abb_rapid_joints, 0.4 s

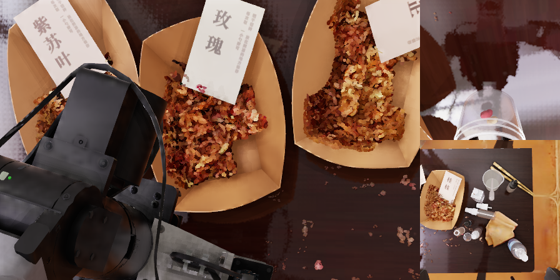R joints -13 76 100 -85 -6 -12, 273 -272 319, 47 1 -88, 1 -100 -1, 92. L joints -16 86 49 -53 0 87, 225 171 43, -1 1 -100, -97 23 1, 19. Camera 173 -61 752, 20 25 -95, 5 -97 -25
T_ROB_R: MoveAbsJ [-13.1,76.4,99.9,-85.4,-6.3,-12.2], vmax, fine, tool0;
T_ROB_R: g_MoveTo 92.0;
T_ROB_L: MoveAbsJ [-16.2,86.5,49.3,-52.8,0.3,86.9], vmax, fine, tool0;
T_ROB_L: g_MoveTo 18.7;

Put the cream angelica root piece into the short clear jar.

T_ROB_L: MoveAbsJ [-16.2,81.9,63.1,-71.1,0.2,87.0], vmax, fine, tool0;
T_ROB_L: g_MoveTo 60.6;
